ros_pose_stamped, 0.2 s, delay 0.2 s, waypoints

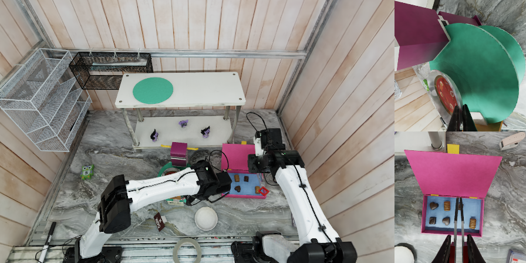R 276 -303 190, 46 -1 -89, 0 -100 1, 19. L 223 -9 152, 49 41 -77, -54 -55 -64, 3. Camera -118 -57 882, 63 -2 -78, -2 -100 1
right_pose: {position: {x: 0.2764, y: -0.3035, z: 0.1896}, orientation: {x: 0.972, y: -0.001, z: 0.235, w: 0.003}}
right_gripper: {position: 0.0195}
left_pose: {position: {x: 0.2229, y: -0.0087, z: 0.1521}, orientation: {x: -0.866, y: 0.367, z: -0.157, w: 0.302}}
left_gripper: {position: 0.0033}

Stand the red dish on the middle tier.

right_pose: {position: {x: 0.2759, y: -0.3035, z: 0.1895}, orientation: {x: 0.972, y: 0.000, z: 0.235, w: 0.004}}
right_gripper: {position: 0.0131}
left_pose: {position: {x: 0.2325, y: -0.0214, z: 0.1562}, orientation: {x: -0.855, y: 0.360, z: -0.200, w: 0.315}}
left_gripper: {position: 0.0000}
